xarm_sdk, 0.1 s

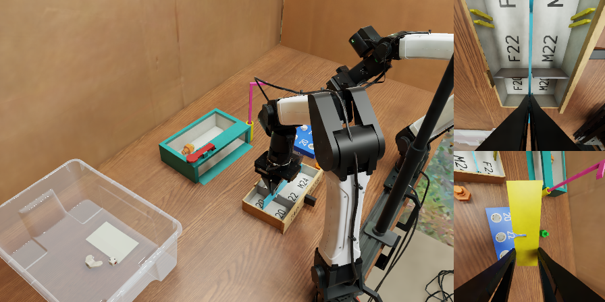R 281 -272 165, 57 26 -78, 82 -18 54, 33. L 254 78 70, 1 10 -99, -100 -3 -1, 3. Camera -44 666 779, 46 -60 -66, -79 -61 0
right.set_servo_cartesian([281.0, -272.5, 165.4, 145.3, -18.7, 90.2])
right.set_gripper_position(307)
left.set_servo_cartesian([253.6, 78.3, 69.8, -179.5, 6.0, -88.3])
left.set_gripper_position(25)

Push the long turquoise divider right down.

right.set_servo_cartesian([280.9, -272.5, 165.3, 145.3, -18.7, 90.3])
right.set_gripper_position(249)
left.set_servo_cartesian([254.6, 78.6, 67.4, -179.1, 3.7, -88.0])
left.set_gripper_position(0)
